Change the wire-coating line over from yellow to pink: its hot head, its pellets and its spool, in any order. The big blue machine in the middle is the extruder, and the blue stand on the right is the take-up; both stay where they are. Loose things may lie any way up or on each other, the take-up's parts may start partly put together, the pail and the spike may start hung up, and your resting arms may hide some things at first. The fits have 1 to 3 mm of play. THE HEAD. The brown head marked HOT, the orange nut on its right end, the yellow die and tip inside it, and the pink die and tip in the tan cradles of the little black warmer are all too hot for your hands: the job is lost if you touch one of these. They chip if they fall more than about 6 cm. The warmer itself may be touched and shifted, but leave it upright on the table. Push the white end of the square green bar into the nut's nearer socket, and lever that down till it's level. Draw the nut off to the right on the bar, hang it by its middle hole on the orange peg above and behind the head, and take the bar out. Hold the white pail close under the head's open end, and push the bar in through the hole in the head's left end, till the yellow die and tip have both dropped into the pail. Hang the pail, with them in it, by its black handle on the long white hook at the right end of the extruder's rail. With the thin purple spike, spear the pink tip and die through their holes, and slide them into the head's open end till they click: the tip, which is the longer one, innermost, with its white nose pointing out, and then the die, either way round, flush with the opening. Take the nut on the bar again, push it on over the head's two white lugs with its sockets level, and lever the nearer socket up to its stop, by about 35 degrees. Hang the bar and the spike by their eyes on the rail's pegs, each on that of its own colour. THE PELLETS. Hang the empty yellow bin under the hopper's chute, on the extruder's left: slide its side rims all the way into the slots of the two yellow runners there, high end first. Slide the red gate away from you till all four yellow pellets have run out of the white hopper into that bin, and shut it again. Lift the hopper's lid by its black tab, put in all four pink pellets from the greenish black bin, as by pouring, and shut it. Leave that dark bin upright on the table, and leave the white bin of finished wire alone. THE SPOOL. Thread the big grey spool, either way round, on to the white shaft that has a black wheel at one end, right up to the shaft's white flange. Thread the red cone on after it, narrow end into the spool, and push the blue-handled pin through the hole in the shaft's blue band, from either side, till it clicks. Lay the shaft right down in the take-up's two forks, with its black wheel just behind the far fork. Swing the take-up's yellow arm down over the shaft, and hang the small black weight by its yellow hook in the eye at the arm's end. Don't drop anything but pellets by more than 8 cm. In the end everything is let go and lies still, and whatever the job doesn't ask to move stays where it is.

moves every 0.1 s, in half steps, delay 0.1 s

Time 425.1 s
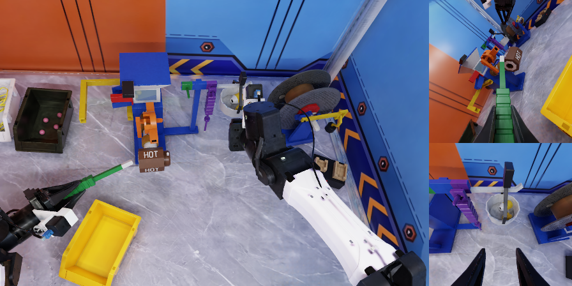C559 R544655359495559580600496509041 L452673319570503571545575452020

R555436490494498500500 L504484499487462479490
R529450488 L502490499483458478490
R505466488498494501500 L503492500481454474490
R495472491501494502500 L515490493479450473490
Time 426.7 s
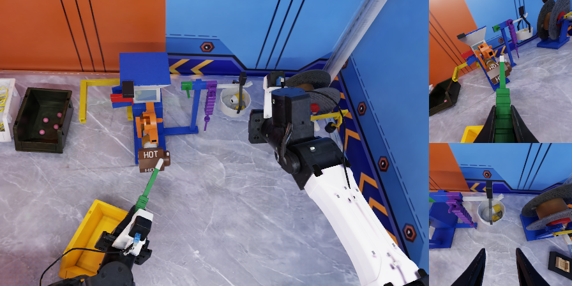C559 R551647358494561579599497510041 L486668305517521596593528477020

L518490487487440469490
L517494486486442472490
L511498485488446476490
L490498488494456487490
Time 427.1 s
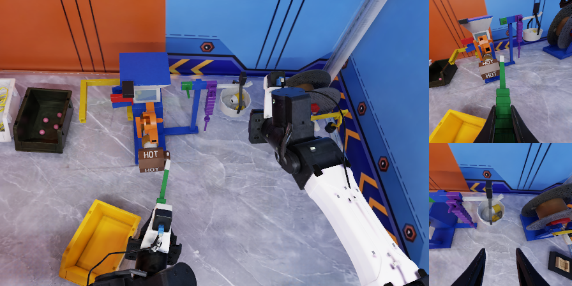C559 R551647358494561579599497510041 L498667303502533594600509495020

L474500501498460491490
L468496515499464496490
L477490520503472497490
L479484521506480500490
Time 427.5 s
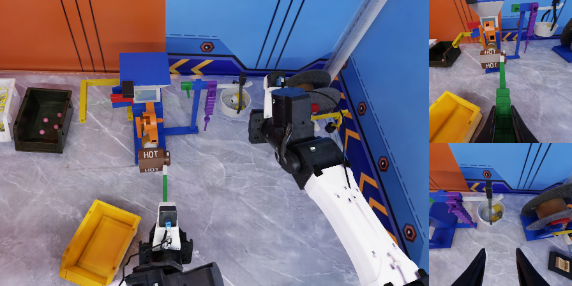C559 R551647358494561579599497510041 L498669303490540591600502510020

L476484521508488503490
L480480523508492506490
L485476526510494505490
L488474526510496505490
